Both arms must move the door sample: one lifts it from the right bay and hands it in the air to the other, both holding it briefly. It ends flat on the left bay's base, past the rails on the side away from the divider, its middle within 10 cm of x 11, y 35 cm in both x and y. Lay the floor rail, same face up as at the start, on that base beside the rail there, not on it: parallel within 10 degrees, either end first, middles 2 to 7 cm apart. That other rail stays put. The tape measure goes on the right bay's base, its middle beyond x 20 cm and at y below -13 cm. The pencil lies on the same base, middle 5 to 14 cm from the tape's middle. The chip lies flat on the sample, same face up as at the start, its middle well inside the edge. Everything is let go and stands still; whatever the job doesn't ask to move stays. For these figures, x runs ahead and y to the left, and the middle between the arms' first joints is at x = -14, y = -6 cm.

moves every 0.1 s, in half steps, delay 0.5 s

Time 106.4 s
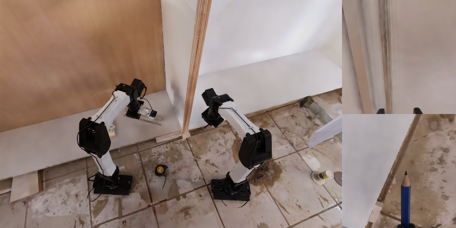C557 R556711372507599515566507425007 L456708380506599511472512405027

R510544552496498489500
R509546560498498489500
R510548554496498489500
R514548539498498489500
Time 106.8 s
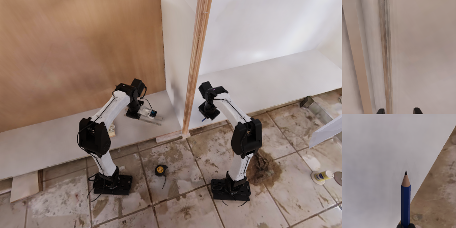C557 R553713384508599514567505426007 L456708380506599511472512405027

R516544529499498492500
R517542521499500492500
R515544519499500494500
R516548517497500493500
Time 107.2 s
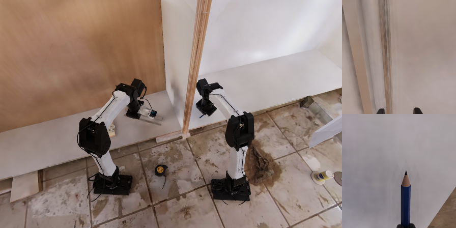C557 R552717391510599512567502426007 L456708380506599511472512405027

R516550517497500493500
R516552515497500493500
R518552513497500493500
R518546511497500493500
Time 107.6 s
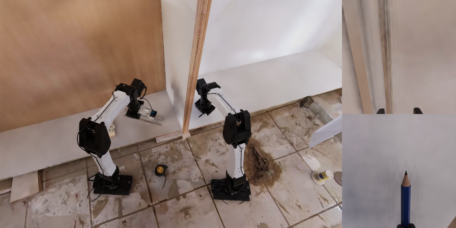C557 R551720394511599512567501426007 L456708380506599511472512405027

R518540511497500493500
R519536509497500493500
R519534509497500493500
R519534509497500493500
